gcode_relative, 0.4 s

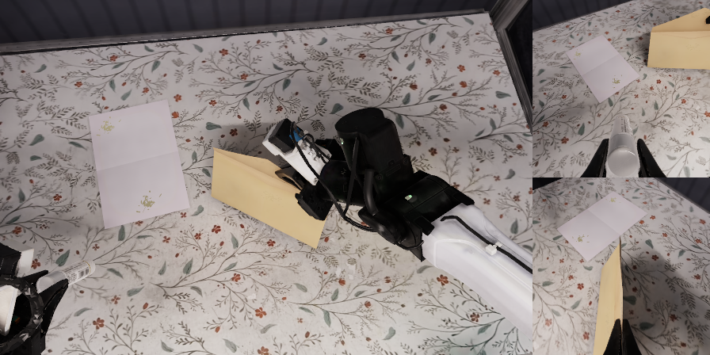R 366 -48 152, 41 64 -64, 83 -56 -3, 2. L 220 268 222, 67 -34 -66, -46 -89 0, 25. Camera 143 6 765, 34 -4 -94, -10 -100 1

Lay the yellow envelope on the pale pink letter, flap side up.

T1 G91 G1 X4.3 Y46.4 Z-1.6 A-0.1 B0.0 C-0.3 S0.0
T2 G91 G1 X0.0 Y0.0 Z0.0 A0.0 B0.0 C0.0 S11.7
